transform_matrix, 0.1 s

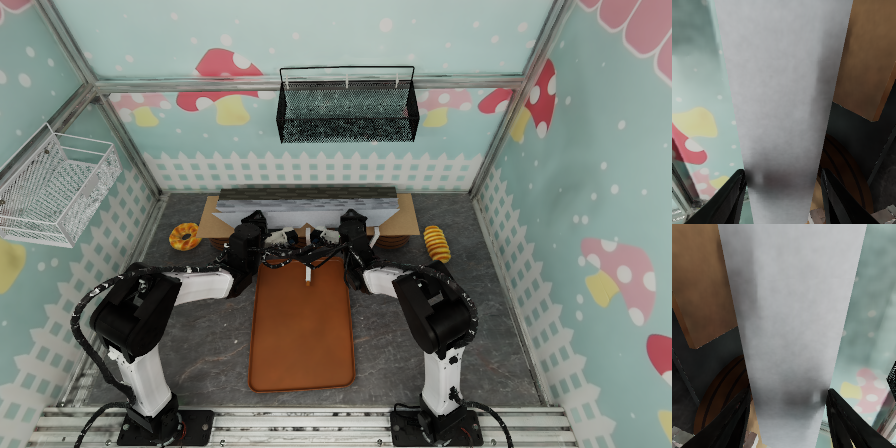R 501 -122 140, 96 2 -29, 29 2 96, 59. L 494 143 138, 96 2 -28, -28 -2 -96, 59. Camera -119 -75 894, 63 0 -78, 0 -100 0
right matrix: -0.028 0.286 0.958 0.501 1.000 0.018 0.024 -0.122 -0.010 0.958 -0.287 0.140; gripper: 0.059
left matrix: 0.024 -0.280 0.960 0.494 -1.000 -0.018 0.019 0.143 0.012 -0.960 -0.280 0.138; gripper: 0.059

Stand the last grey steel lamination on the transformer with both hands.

right matrix: -0.018 0.166 0.986 0.517 1.000 0.015 0.016 -0.122 -0.012 0.986 -0.167 0.156; gripper: 0.054
left matrix: 0.023 -0.159 0.987 0.512 -1.000 -0.002 0.023 0.142 -0.001 -0.987 -0.159 0.157; gripper: 0.054
